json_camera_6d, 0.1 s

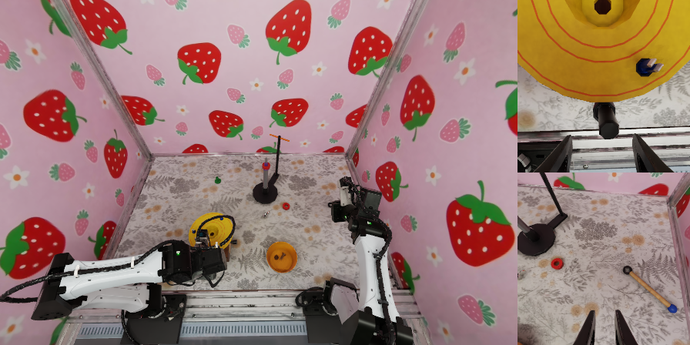R 290 118 797, -8 -15 98, 99 -9 7, 20. L -186 322 734, 1 35 94, 100 2 -2, 57. Camera 898, -1 -64 -77
{"right": {"position": [0.290, 0.118, 0.797], "rotation": [-0.076, -0.984, -0.159, 0.994, -0.088, 0.070], "gripper": 0.020}, "left": {"position": [-0.186, 0.322, 0.734], "rotation": [0.026, -0.936, 0.352, 1.000, 0.021, -0.018], "gripper": 0.057}}

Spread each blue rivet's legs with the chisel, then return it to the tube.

{"right": {"position": [0.290, 0.118, 0.797], "rotation": [-0.076, -0.985, -0.158, 0.994, -0.088, 0.070], "gripper": 0.020}, "left": {"position": [-0.186, 0.321, 0.736], "rotation": [0.017, -0.936, 0.351, 1.000, 0.013, -0.013], "gripper": 0.058}}
